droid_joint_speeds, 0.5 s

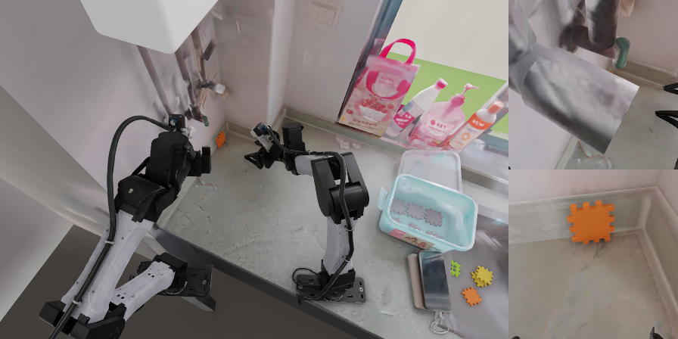R joints 17 117 63 15 -40 -21, 441 17 65, 39 80 -46, 87 -48 -8, 69. L joints -22 53 66 -49 -18 -12, 277 177 302, 84 0 -55, 0 -100 0, 92. Camera -139 -15 928, 50 2 -86, 4 -100 0

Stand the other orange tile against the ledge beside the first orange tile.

[-0.38, -1.05, -0.57, -0.72, 0.32, 0.09, 0.16, 0.00, 0.00, 0.00, 0.00, 0.00, 0.00, 0.00]
